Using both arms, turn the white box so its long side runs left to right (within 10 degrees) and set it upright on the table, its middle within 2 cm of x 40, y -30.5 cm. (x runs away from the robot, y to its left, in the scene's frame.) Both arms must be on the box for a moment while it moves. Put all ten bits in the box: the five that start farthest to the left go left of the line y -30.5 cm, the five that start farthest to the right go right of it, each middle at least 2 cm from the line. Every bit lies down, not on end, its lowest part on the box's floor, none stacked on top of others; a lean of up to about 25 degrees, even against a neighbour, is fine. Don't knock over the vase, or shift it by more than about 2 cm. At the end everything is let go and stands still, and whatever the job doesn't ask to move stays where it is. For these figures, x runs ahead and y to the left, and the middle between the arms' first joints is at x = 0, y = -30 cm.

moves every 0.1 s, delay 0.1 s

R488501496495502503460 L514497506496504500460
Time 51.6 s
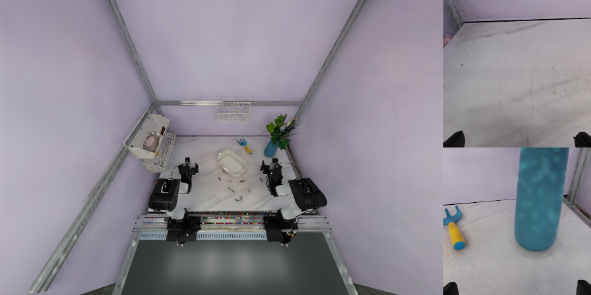C551 R591696379514517598599500486094 L438706382486536592599509512093

R475503492490505506460 L527495513493509500460
R474500492490506507467 L530492516492509500468
R475496492490509508488 L534487518493510500488
R479502490487512508493 L536490516490511500494
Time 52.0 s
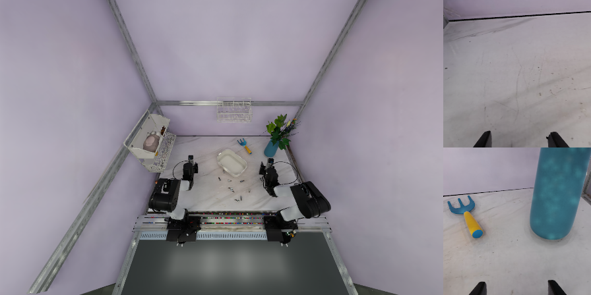C551 R582696377512525596599503487046 L445705386491541591599510505045

R476504487486512508500 L539492515489511501500
R476504486486513508500 L541492516489512501500
R479504485485514507500 L542495515488512501500
R482503485486514507500 L539500514487512501500
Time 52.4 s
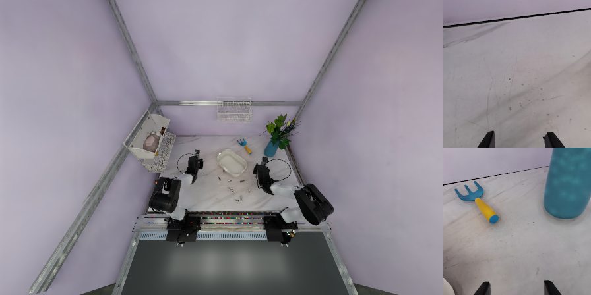C551 R571697375514539591598508481043 L457700393501547588599510493042

R481503485485514507500 L539502513485512501500
R481506484483514507500 L540502513484513501500
R486509485485513505500 L535501509486512501500
R486509484483513506500 L535501509485514501500
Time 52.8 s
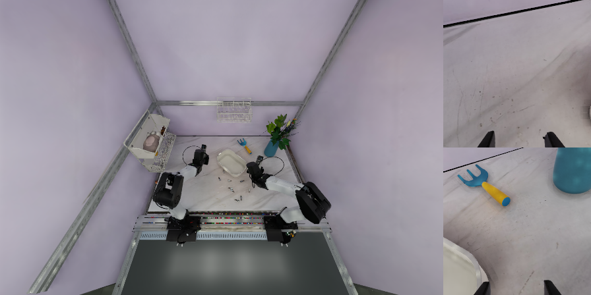C551 R561696373517552584595514472043 L469698400511557582598509481042

R485509482482514506500 L537503508484516502500
R480506483480514508500 L539502510482518502500
R478506482479513510500 L540501508482519502500
R482508479477513510500 L536503503481520502500
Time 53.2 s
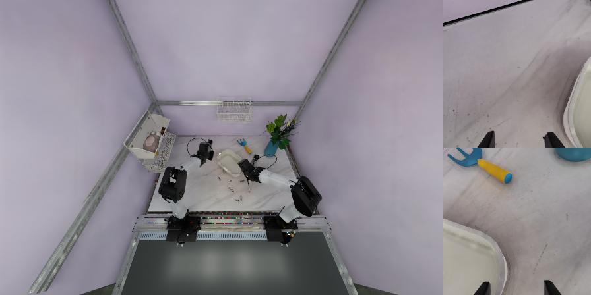C551 R553697372520566572590517460043 L480696406521566572594507467042

R484509478476513510500 L533506500480520502500
R491508481482509506500 L523509494484515502500
R491507481482509506500 L522511492484515502500
R492506482482508506500 L521512491484516501500
